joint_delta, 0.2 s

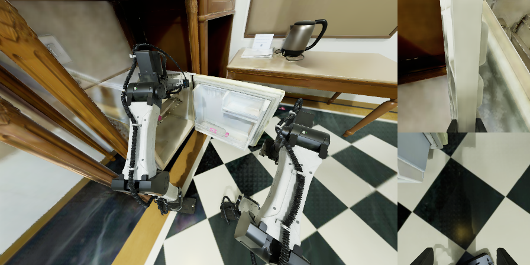R joints -27 63 83 -86 0 0, 187 -261 280, 37 -18 -91, -44 -90 0, 56. L joints 3 85 119 -52 -14 88, 388 233 501, 91 30 -30, -30 -5 -95, 15. Camera -91 -4 722, 65 12 -75, 12 -99 -6

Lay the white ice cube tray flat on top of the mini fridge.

R500500500500500500499 L525544566519494488485
